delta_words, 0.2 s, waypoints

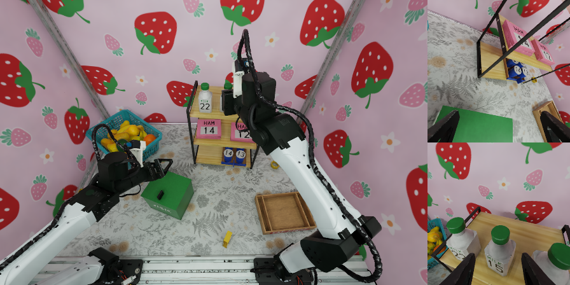R 56 334 482, -24 22 95, 97 1 24, 51. L -197 564 363, 53 44 72, 79 -57 -23, 91. Camera 791, 0 77 63, 100 0 0

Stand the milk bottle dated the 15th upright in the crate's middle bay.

R up 7 away 7 tipaway 1 close 1 L right 0
